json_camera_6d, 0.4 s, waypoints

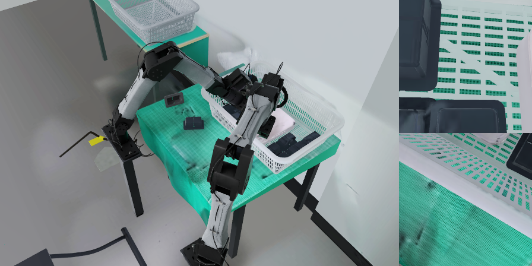R 173 -12 1222, -6 35 93, 89 44 -10, 62. L 203 -118 1558, 58 23 78, 61 51 -61, 34. Camera 1124, 0 -67 -74
{"right": {"position": [0.173, -0.012, 1.222], "rotation": [0.444, -0.828, 0.343, 0.894, 0.436, -0.105], "gripper": 0.062}, "left": {"position": [0.203, -0.118, 1.558], "rotation": [0.537, -0.829, -0.154, 0.608, 0.507, -0.611], "gripper": 0.034}}

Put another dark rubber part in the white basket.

{"right": {"position": [0.120, 0.006, 1.203], "rotation": [0.200, -0.866, 0.459, 0.913, 0.334, 0.233], "gripper": 0.064}, "left": {"position": [0.211, -0.112, 1.556], "rotation": [0.562, -0.805, -0.192, 0.597, 0.555, -0.579], "gripper": 0.029}}
